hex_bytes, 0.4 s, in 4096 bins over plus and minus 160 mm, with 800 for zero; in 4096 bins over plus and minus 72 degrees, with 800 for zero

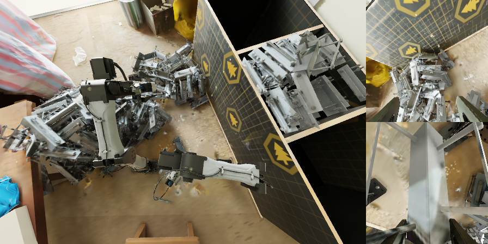R -6 649 -20, -13 99 5, -85 -14 51, 56. L -126 495 293, 78 51 38, 7 52 -85, 73. Camera 887, 1 97 26, 100 -1 0

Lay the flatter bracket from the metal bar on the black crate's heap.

5A88926247367BB9B0D7A80080080080080080033E
